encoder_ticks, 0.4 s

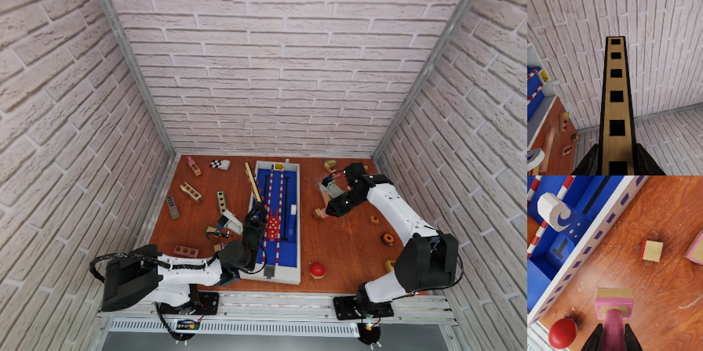R joints 4 89 74 -65 -19 -24, 301 -208 156, 13 35 -93, 57 -79 -22, 17. L joints -70 73 24 66 -58 -68, 242 68 279, 97 -18 14, -16 -10 98, 31. Camera -118 50 890, 63 1 -78, 2 -100 1
2091,3057,2895,1314,1832,1777,17,1253,2879,2325,2802,1388,1274,31

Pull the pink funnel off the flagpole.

2071,3271,2990,1189,2052,1870,0,1253,2879,2325,2802,1388,1274,0
